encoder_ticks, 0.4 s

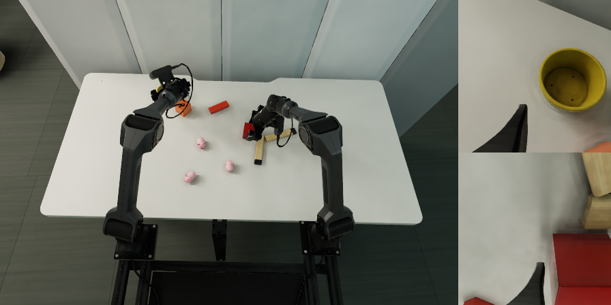R joints 19 134 -90 25 44 101, 430 -95 36, 6 37 -93, -98 19 1, 71. L joints -14 138 -105 50 36 -78, 584 242 101, 59 31 -75, 47 -88 0, 99. Camera -189 25 1021, 47 -3 -88, -2 -100 2
2268,3570,1022,2333,2548,3200,71,1889,3613,850,2620,2459,1156,99

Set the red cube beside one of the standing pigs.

2270,3574,1016,2332,2545,3201,37,1889,3613,850,2620,2459,1156,100
